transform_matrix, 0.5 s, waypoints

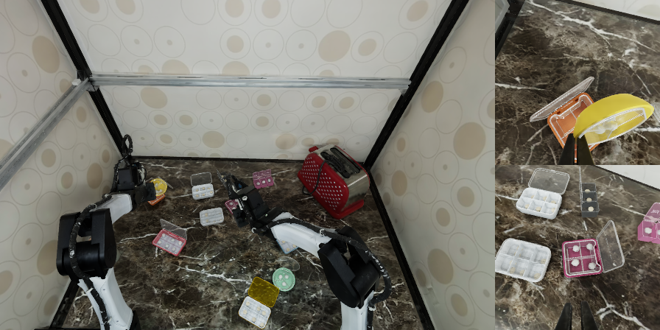R 412 15 108, 64 34 -69, 48 -88 1, 11. L 503 393 76, 68 8 -73, 19 -98 7, 3. Camera -89 -8 900, 67 0 -74, 2 -100 1
right matrix: 0.602 0.482 0.636 0.412 0.338 -0.876 0.344 0.015 0.723 0.008 -0.691 0.108; gripper: 0.011
left matrix: 0.711 0.190 0.677 0.503 0.186 -0.979 0.079 0.393 0.678 0.070 -0.732 0.076; gripper: 0.003

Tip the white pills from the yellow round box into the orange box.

right matrix: 0.602 0.482 0.637 0.412 0.338 -0.876 0.344 0.015 0.724 0.008 -0.690 0.108; gripper: 0.010
left matrix: 0.617 0.147 0.773 0.518 0.017 -0.985 0.174 0.405 0.787 -0.094 -0.610 0.082; gripper: 0.000
